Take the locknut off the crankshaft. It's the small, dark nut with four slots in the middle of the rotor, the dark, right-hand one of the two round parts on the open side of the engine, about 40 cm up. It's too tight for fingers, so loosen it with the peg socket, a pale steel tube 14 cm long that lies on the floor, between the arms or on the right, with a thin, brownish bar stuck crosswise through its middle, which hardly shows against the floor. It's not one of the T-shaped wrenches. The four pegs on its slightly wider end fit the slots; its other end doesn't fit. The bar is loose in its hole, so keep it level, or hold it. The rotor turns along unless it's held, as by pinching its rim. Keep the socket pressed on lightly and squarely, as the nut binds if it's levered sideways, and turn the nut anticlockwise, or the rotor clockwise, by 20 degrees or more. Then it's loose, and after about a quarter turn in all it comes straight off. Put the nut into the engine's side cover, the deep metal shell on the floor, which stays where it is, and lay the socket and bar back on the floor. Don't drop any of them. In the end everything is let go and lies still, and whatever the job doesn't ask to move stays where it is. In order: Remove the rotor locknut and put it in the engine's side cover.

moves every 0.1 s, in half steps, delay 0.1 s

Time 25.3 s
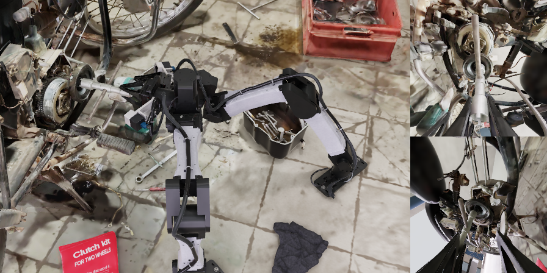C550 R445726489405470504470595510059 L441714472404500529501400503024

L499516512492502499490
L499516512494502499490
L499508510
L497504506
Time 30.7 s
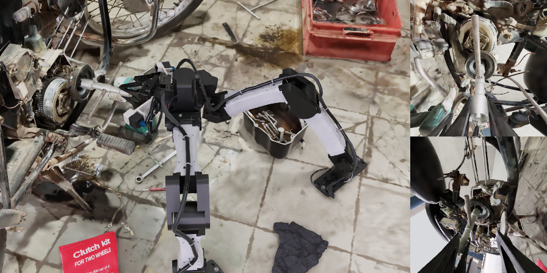C550 R445726489405470504470595510059 L440716474404502530500400506024

hold
hold
hold
L498502498
L496502498
L494502497
L494502499
L494502499
L492502499
L490502501
L490502501
L488502501
L488502503
L486502502
L486502502
L486502502
L486502502
L486502502
L500500500
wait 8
L498500498
hold
hold
L499500496
L499500496
L499500496
L499500494
L499500494
L501500494
L501500494
L501498494
L501500494
L500500496
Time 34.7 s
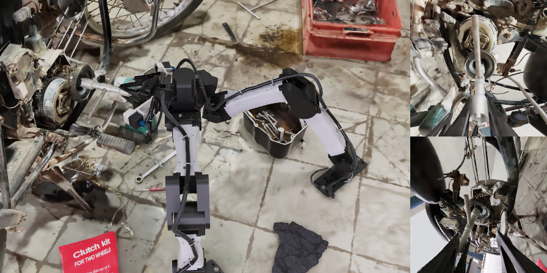C550 R445725489405470504470595510059 L440716474405502530500400506024

L499500496
hold
L500500500
hold
hold
hold
hold
hold
hold
hold
L500500500
L498500500
L496500500
L496500500
L494500497
L492500497
L492500499
L492500499
L492500499
L490500499
L490500499
L490500499
L490500499
L492500499
L492500499
L492500499
L500500500
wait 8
L500500498
L500498496
L500500496
L501498494
L501498492
L501498492
L501498490
L501498490
L501498492
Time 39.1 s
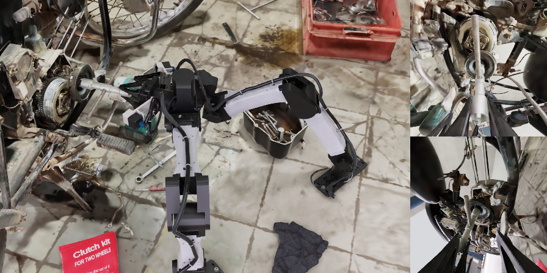C550 R445725489405470504470595510059 L439716474405502530500400506023

L499498492
L499498492
L499498494
L499498494
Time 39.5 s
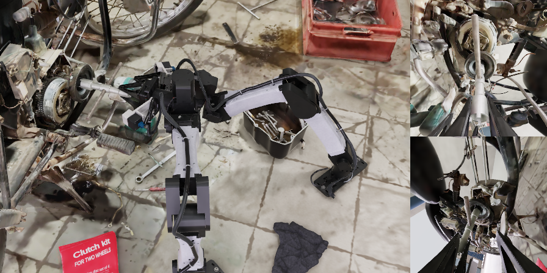C550 R445725489405470504470595510059 L439716473405502531500400506023

L497498496
L497498496
L497498496
L497498496
L497498496
L497498496
L500500500
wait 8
L500498502498500500490
hold
L498496502496500501490
L498496504
L498496504
L498496504496500501490
L497494506
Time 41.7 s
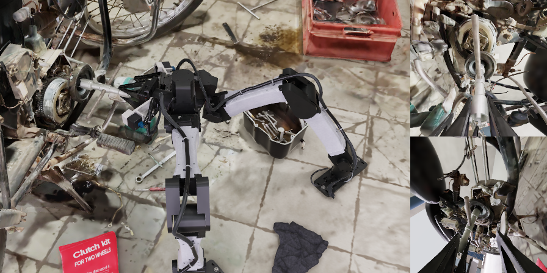C550 R445725489405470504470595510059 L439716473405502531501400507023

L497494506
L497494506
L497494506
L497494506
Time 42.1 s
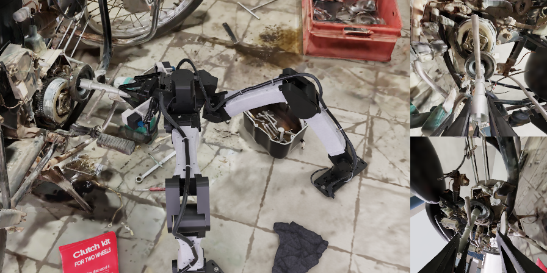C550 R445725489405470504470595510059 L439715473405502531501400509023

L501498504
L501498504
L502498502
L502498502
L500500500
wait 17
L498502500
hold
hold
hold
hold
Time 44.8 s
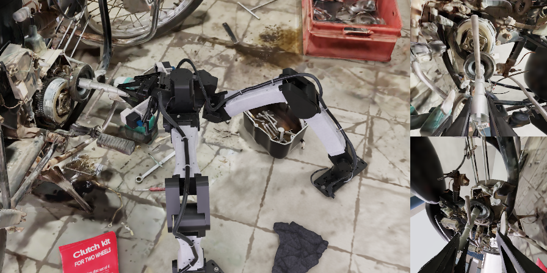C550 R444724489405469504469595510059 L438715474405502531501400508023

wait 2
R498498500498500502500 L498502502
R494494499498502502500
R486484500495506505500
R476474501493510509500 L496502501
R465474504489514509500 L496502501
R457484507487518506500 L496502501
R456492511487518504500 L496502501
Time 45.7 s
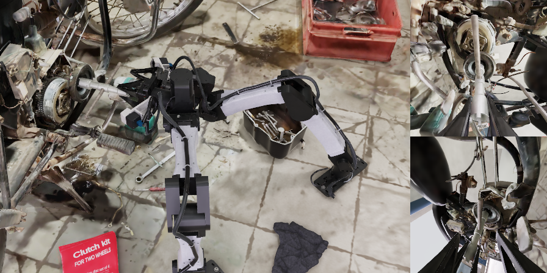C550 R440716488408462510463592508059 L438715474405501531501400508023

R460494513487516504500 L496502501
R466498516490512501500 L496502501
R468502512494510499500 L496502501
R470506510496506500500 L494502501
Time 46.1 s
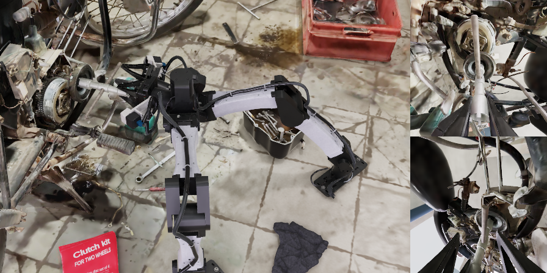C550 R435713490410460517461592507059 L438715473405501530501400508023

R471510508 L494502503
R477518505 L496502503
R477518505 L496502503
R477516505 L496502501
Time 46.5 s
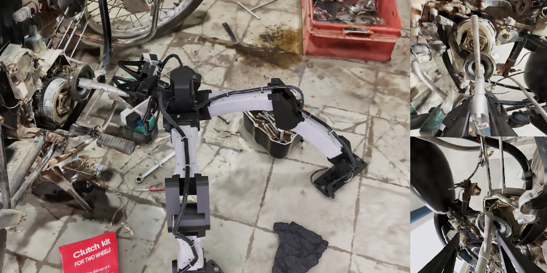C550 R433712491410460518460592507059 L438715474405501530501400508023

R479516505 L496502501
R479518505499502496493 L496502501
R477518505499502496493 L496502501
R479518505499500496490 L496502501
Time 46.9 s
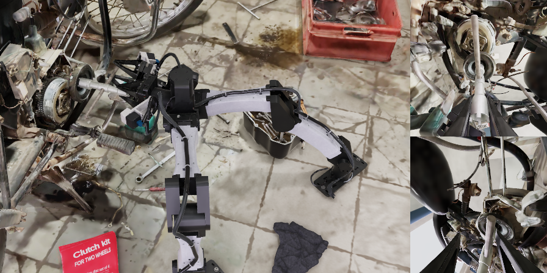C550 R431711491410460518460591507051 L438715474405501530501400508023

R483520504499500496494 L498502502
R487522504499500496492 L498502502
R489522505499502496494
R487524504
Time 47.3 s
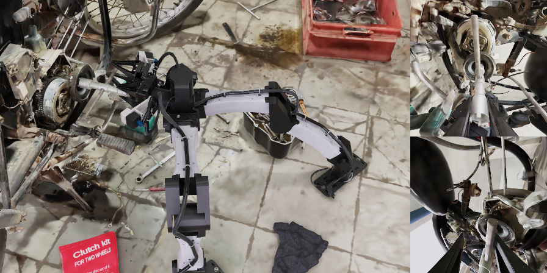C550 R430710491410460518460592507042 L438715473405501530501400508023

R487524504
R490520503
R494514503
hold
